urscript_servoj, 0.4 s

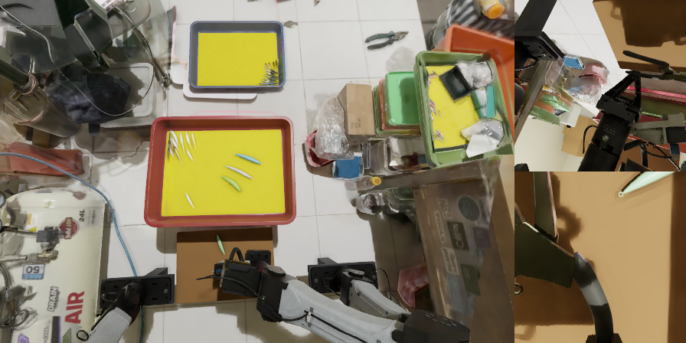R joints 76 91 48 -39 -4 -8, 59 -35 212, -3 16 -99, 99 -9 -4, 10. L joints -135 104 88 -84 -46 53, -128 9 367, 60 -42 -68, 31 90 -29, 91. Camera 218 -35 912, 17 -4 -98, -5 -100 3
servoj([1.3255, 1.5862, 0.8423, -0.6765, -0.0646, -0.1480]) # right
rq_move(226) # right
servoj([-2.3519, 1.8151, 1.5384, -1.4645, -0.8050, 0.9263]) # left
rq_move(3) # left

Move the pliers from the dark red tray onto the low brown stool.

servoj([1.3423, 1.7053, 0.7381, -0.5205, -0.0585, -0.1261]) # right
rq_move(247) # right
rq_move(1) # left
